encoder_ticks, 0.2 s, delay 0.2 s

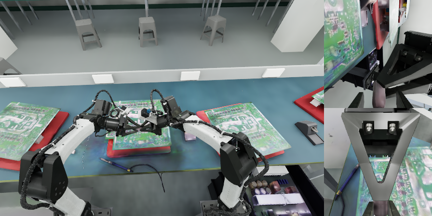R joints 33 106 82 -19 -49 -35, 333 54 206, 0 90 -44, 100 0 1, 15. L joints -12 98 75 -40 65 -30, 333 82 207, 0 -93 -38, 1 -38 93, 36. Camera -62 -18 830, 64 -4 -77, -6 -100 0
2420,3249,2984,1836,1491,1652,15,1912,3163,2901,1599,2786,1705,36

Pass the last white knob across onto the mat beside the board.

2420,3249,2985,1834,1490,1652,0,1912,3162,2901,1598,2785,1704,0
